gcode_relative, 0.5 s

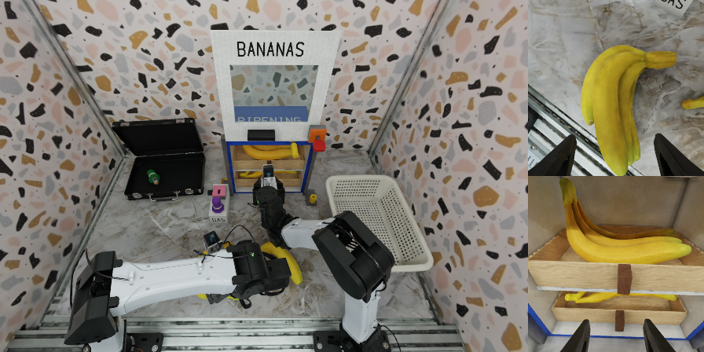R 458 -84 147, 98 3 -20, 3 -100 2, 50. L 145 46 136, 35 37 -86, 56 -82 -13, 73. Camera -60 -57 795, 64 -2 -77, -1 -100 1

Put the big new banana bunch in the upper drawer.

T1 G91 G1 X0.9 Y-0.1 Z-0.2 A0.0 B0.0 C0.0 S50.1
T2 G91 G1 X0.2 Y-0.3 Z0.8 A-0.1 B-0.1 C-0.1 S72.2
